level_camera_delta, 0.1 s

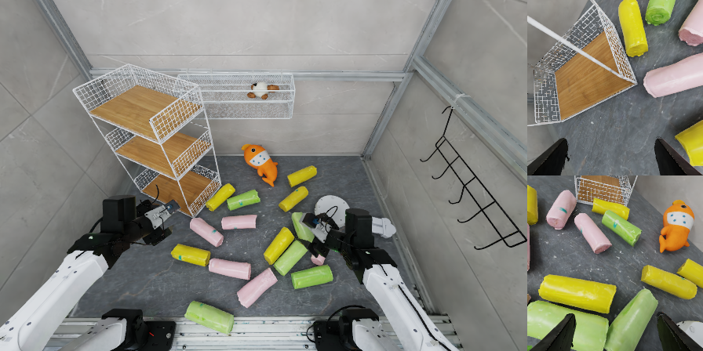R 134 649 314, -65 52 55, 52 -22 82, 70. L -329 639 355, 14 71 69, 57 52 -64, 78. Camera 801, 0 77 64, 100 0 0

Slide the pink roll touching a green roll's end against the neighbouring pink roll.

R461507457495455492499 L528514484476538528499
